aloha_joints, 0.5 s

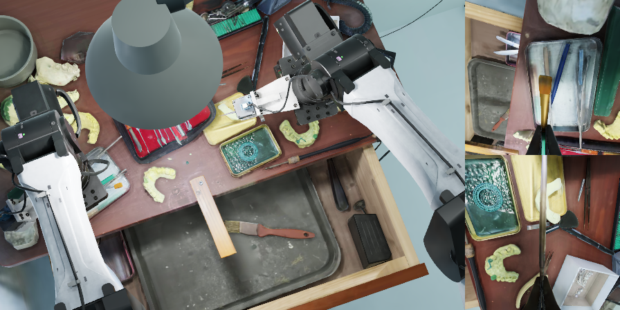R joints 14 132 118 -61 -5 -76, 493 -93 79, 23 15 -96, 97 -1 23, 3. L joints 3 137 128 -84 -2 -101, 449 265 75, -6 3 -100, 97 25 -5, 6. Camera 189 109 1065, 24 -8 -97, -32 -95 0
[0.061, 2.385, 2.234, -1.473, -0.027, -1.768, 0.06, 0.239, 2.299, 2.057, -1.064, -0.088, -1.329, 0.03]

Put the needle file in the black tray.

[0.060, 2.330, 2.230, -1.472, -0.033, -1.757, 0.02, 0.238, 2.265, 2.047, -1.061, -0.090, -1.329, 0.00]
